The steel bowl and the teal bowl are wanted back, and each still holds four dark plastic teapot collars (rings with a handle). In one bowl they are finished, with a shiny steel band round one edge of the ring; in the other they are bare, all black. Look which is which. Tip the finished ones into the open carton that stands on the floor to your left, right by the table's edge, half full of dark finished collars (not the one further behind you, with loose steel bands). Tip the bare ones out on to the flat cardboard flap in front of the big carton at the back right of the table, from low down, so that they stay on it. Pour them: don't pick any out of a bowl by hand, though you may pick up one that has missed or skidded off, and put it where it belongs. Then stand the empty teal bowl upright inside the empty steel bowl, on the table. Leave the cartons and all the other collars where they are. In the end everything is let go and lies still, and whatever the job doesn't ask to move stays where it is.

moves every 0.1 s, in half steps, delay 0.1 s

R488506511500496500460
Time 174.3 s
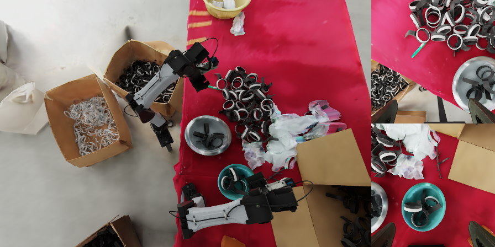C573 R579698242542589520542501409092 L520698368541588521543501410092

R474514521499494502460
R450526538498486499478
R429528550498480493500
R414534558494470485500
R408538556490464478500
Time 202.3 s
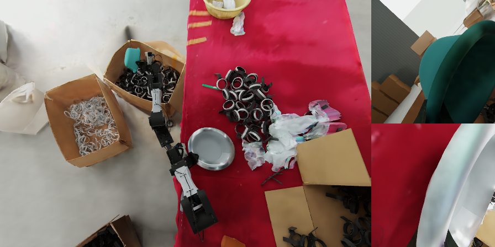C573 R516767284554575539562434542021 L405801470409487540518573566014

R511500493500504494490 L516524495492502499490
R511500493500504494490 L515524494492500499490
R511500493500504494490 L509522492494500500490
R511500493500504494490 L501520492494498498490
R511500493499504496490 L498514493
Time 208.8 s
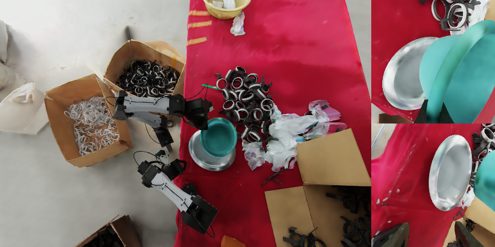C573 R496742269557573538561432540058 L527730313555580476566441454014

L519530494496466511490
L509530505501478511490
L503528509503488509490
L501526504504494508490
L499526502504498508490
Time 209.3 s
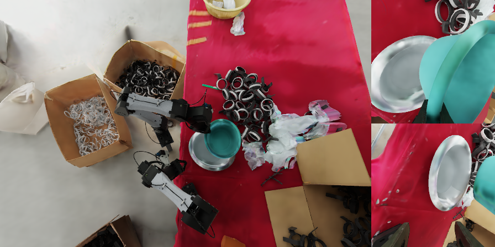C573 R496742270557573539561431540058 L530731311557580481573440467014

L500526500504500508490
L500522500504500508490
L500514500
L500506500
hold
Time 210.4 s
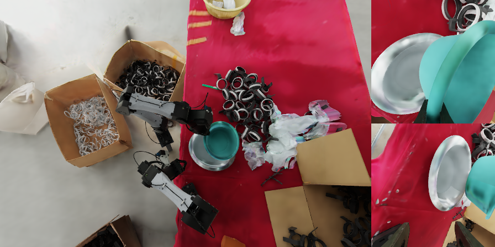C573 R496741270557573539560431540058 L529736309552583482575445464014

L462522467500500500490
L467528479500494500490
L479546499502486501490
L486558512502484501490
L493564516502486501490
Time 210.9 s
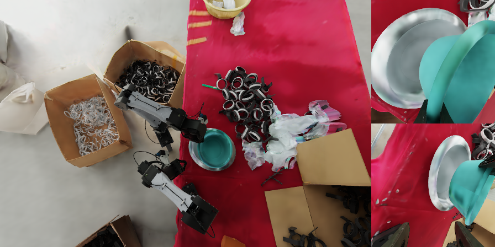C573 R496741270557573539560431540058 L522744302550584481575446462014

L494562513502490501490
L500548506501494498490
L503538503
L508524502499498496490
L511514499497498495490
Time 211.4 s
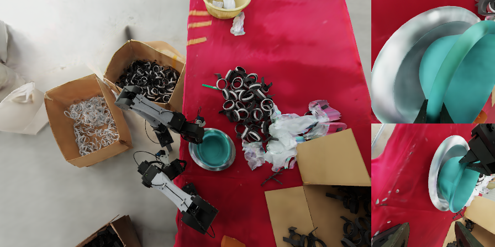C573 R496741270557573539560431540058 L522755303552584483576445465014

L506506500
L503502503
L501502504
hold
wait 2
L502496501500498500527
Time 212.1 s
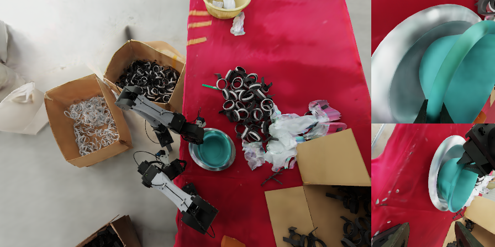C573 R496741270557573539560431540058 L523757303554582482575444466014

L504492499501500498527
L505482497499500497520
L507472498
L503452499498500493500
L501432498496500488500
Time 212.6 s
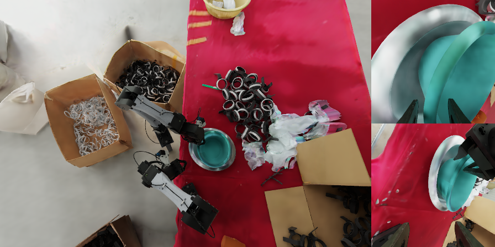C573 R496741270557573539560431540058 L523756303553583483576444466040

L493418502496500488500
L487418502495500490500
L480400502496500488500
L474382502494500485500
L473356504494500485500
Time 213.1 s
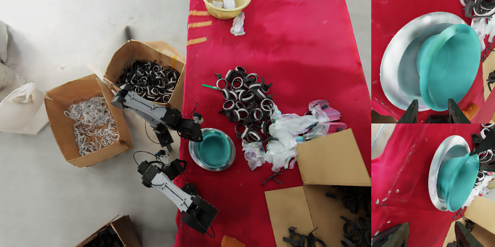C573 R496741270557573539560431540058 L518743304555581481574442467040

L473346506496500488500
L468384513501498498500
L460428519506498508500
L472466516506496508500
L490478505
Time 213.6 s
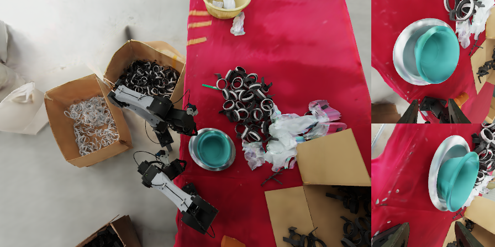C573 R496741270557573539560431540058 L510722307555582482574442466040

L499486502
L499488502
L499488502
L499488502
L499490502
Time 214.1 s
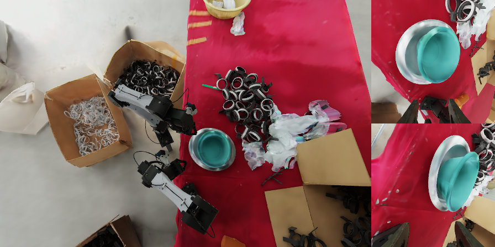C573 R496741270557573539560431540058 L509721307555582483575443467040

L499494502
hold
hold
hold
hold
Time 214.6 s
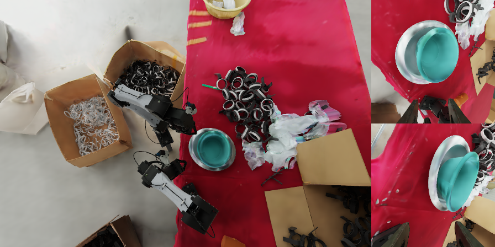C573 R496741270557573539560431540058 L509720307555582483575443467040

hold
hold
hold
hold
hold
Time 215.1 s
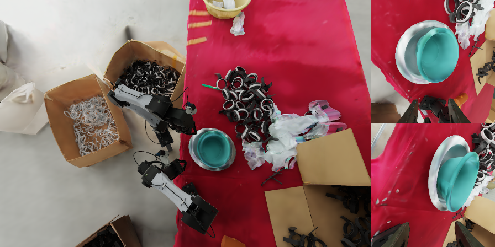C573 R496741270557573539560431540058 L509720307555582483575443467040

hold
hold
hold
hold
hold
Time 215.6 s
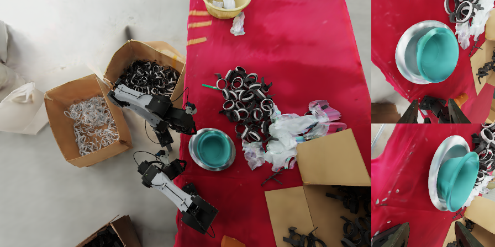C573 R496741270557573539560431540058 L509720307555582483575443467040

done
